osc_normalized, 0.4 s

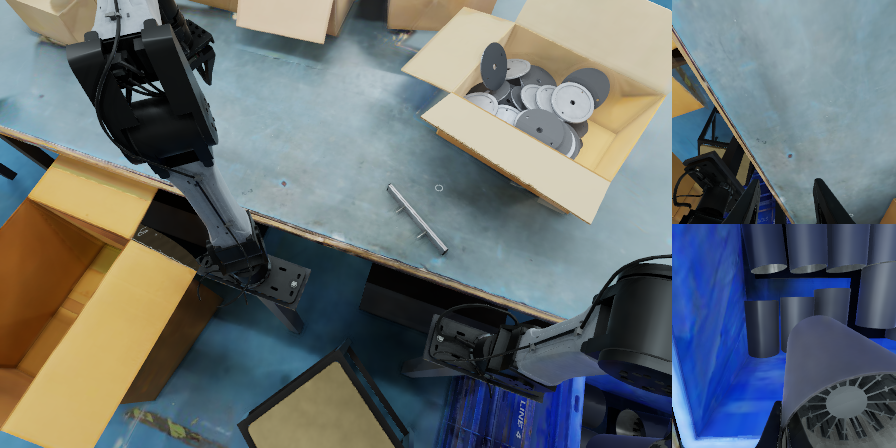R -34 -508 53, -1 -19 -98, -100 1 0, 5. L 242 410 201, 2 -3 -100, 94 -34 3, 39. Camera -127 4 703, 37 14 -92, 34 -94 -1

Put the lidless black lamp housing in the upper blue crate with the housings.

[-0.068, -0.030, -0.283, 0.076, -0.047, -0.117, 1.00, 0.000, 0.000, 0.000, 0.000, 0.000, 0.000, 0.17]
